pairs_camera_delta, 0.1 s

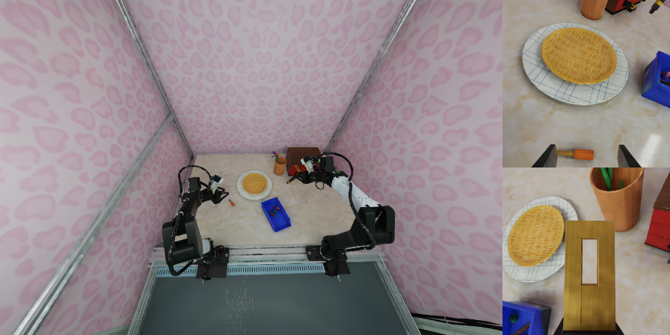R 285 54 870, -54 5 84, 83 -14 54, 23. L -153 144 845, 72 -4 69, 65 39 -65, 42. Camera 887, -1 -64 -77

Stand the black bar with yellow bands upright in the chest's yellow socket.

R: position x=+39 y=-11 z=+17 rotation rx=-4.4 ry=+9.1 rz=+1.5 grip=-11 | L: position x=-34 y=-11 z=+9 rotation rx=+2.4 ry=-8.9 rz=-5.4 grip=+1
